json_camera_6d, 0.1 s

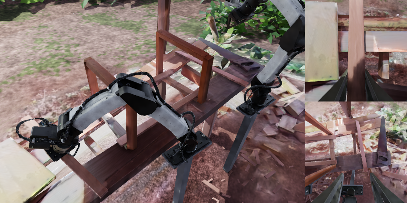R 394 -377 1114, -27 38 89, 80 -42 42, 60. L -365 189 889, -43 35 83, 65 -52 56, 35. Camera 814, 0 -72 -69
{"right": {"position": [0.394, -0.377, 1.114], "rotation": [-0.532, -0.826, 0.187, 0.802, -0.421, 0.425], "gripper": 0.060}, "left": {"position": [-0.365, 0.189, 0.889], "rotation": [-0.623, -0.782, 0.001, 0.651, -0.517, 0.556], "gripper": 0.035}}

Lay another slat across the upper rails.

{"right": {"position": [0.394, -0.377, 1.114], "rotation": [-0.533, -0.826, 0.187, 0.801, -0.421, 0.425], "gripper": 0.060}, "left": {"position": [-0.348, 0.119, 0.857], "rotation": [-0.507, -0.862, 0.014, 0.754, -0.436, 0.492], "gripper": 0.000}}
